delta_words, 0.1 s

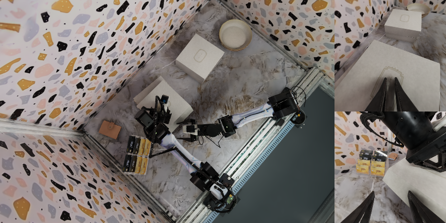R 61 1035 70, -96 28 -2, -2 1 100, 69. L -15 1017 197, 25 63 73, 95 0 -32, 16. Camera 1164, 0 99 16, 100 0 0

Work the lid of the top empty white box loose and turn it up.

R left 4 down 13 away 3 tipaway 1 tipright 1 open 1 L left 3 down 13 near 1 tipnear 2 ccw 1 close 1
